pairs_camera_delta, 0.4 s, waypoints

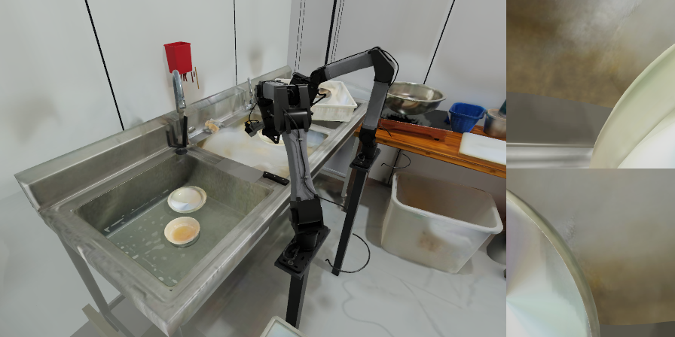R 190 -199 1265, -38 81 45, 74 -3 67, 4. L 96 -118 1143, 26 66 70, 18 -75 64, 6. Camera 707, 0 -84 -55

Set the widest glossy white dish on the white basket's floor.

R: position x=-3 y=+6 z=+4 rotation rx=-1.6 ry=+1.1 rz=-0.5 grip=-4 | L: position x=+0 y=-1 z=-1 rotation rx=+0.4 ry=+0.3 rz=+0.3 grip=-6
